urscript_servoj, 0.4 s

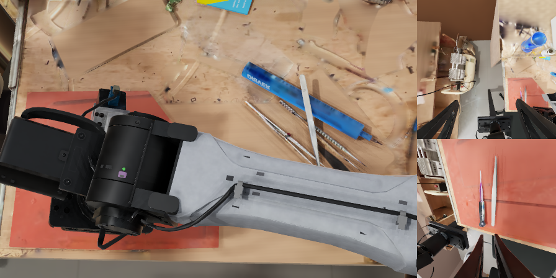R joints 78 154 151 -65 -3 79, 119 184 61, 3 38 -92, -2 -92 -38, 20. L joints 12 76 97 -83 6 11, 273 442 306, 48 0 -88, -1 -100 0, 95. Camera 0 8 702, 30 7 -95, 2 -100 -7
servoj([1.3543, 2.6811, 2.6408, -1.1378, -0.0502, 1.3807]) # right
rq_move(201) # right
servoj([0.2156, 1.3235, 1.6882, -1.4502, 0.1082, 0.1999]) # left
rq_move(0) # left

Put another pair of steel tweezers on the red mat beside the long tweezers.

servoj([1.3189, 2.5484, 2.5551, -1.2767, -0.0207, 1.2992]) # right
rq_move(198) # right
